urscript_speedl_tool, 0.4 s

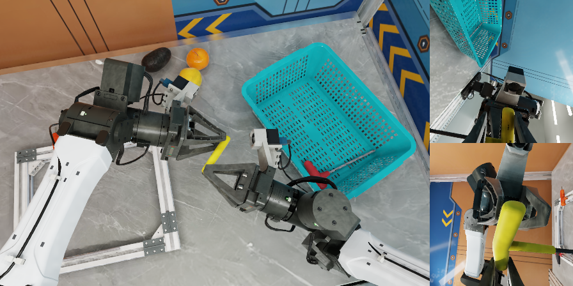R -3 510 138, -92 -17 36, -17 98 4, 13. L 5 524 201, 96 26 -8, 27 -95 15, 31. Camera 774, 1 94 35, 100 -1 0

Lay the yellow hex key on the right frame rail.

speedl(in_tool([0.000, 0.000, 0.000, 0.00, 0.00, 0.00]), a=5) # right
rq_move(255) # right
speedl(in_tool([-0.002, 0.000, 0.012, -0.01, 0.00, -0.01]), a=5) # left
rq_move(169) # left
